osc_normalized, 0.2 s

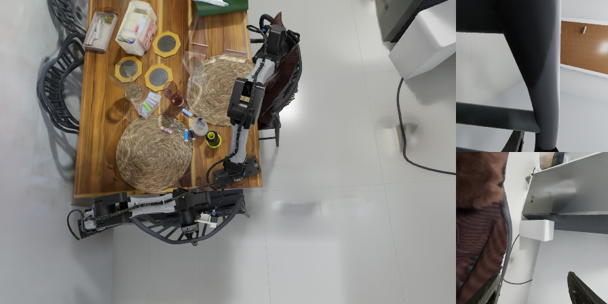R 418 -714 124, 43 -72 -55, 10 -57 82, 69. L -209 -58 27, -93 12 -35, -36 -9 93, 19. Camera -186 -342 1160, 24 3 -97, -33 -94 -11

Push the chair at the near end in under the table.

[0.000, 0.000, 0.000, 0.000, 0.000, 0.000, -0.51, 0.059, 0.086, -0.020, 0.016, -0.029, -0.047, 1.00]
